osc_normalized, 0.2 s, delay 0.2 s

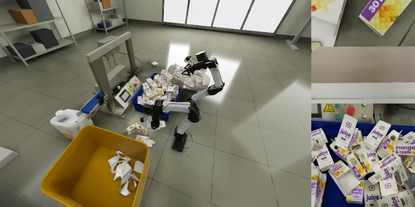R 143 -224 440, 85 -2 -53, 2 -100 7, 95. L 227 261 164, 14 2 -99, 52 -85 6, 67. Camera -44 810 1017, 30 -65 -70, -91 -42 0

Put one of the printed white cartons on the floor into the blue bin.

[0.000, 0.000, 0.000, 0.000, 0.000, 0.000, -1.00, 0.033, -0.067, 0.202, 0.038, -0.096, -0.196, -0.37]
